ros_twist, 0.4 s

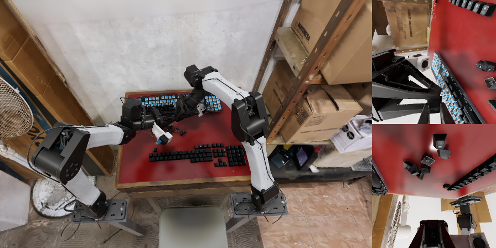R 344 -1 123, -25 62 -74, -93 -37 1, 20. L 335 23 127, 35 -87 -35, -13 32 -94, 14. Camera -164 -28 853, 54 -1 -84, -4 -100 -1

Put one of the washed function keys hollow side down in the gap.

right_twist: {linear: {x: 0.000, y: 0.000, z: 0.000}, angular: {x: 0.00, y: 0.00, z: 0.00}}
right_gripper: {position: 0.026}
left_twist: {linear: {x: -0.021, y: 0.039, z: 0.007}, angular: {x: 0.01, y: 0.03, z: 0.07}}
left_gripper: {position: 0.011}
